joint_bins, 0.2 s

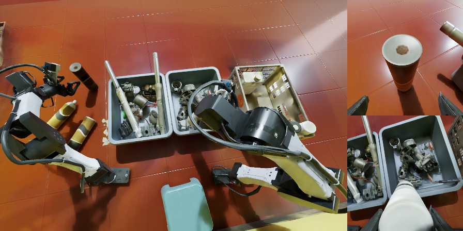R joints 59 80 106 -91 28 59, 203 -122 347, 60 10 -79, -6 -98 -16, 57. L joints 40 108 81 -23 48 41, 442 516 174, 81 -29 -51, -34 -94 0, 88. Camera 6 4 818, 37 -2 -93, 1 -100 2

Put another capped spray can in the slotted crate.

107 123 128 129 126 125 44 128 128 128 128 128 128 245
